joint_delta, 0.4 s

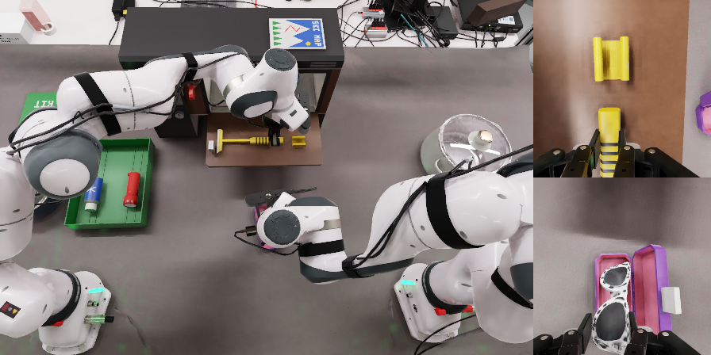R joints 78 10 -6 -139 -26 152 86, 177 -41 106, 24 4 -97, 17 -99 0, 43. L joints -28 47 -36 -75 28 114 24, 445 -61 167, -1 0 -100, -100 0 1, 22. Camera -57 0 1049, 39 -4 -92, -3 -100 3

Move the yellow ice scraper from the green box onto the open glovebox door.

R500500500501500500500481 L498507500512503497496481
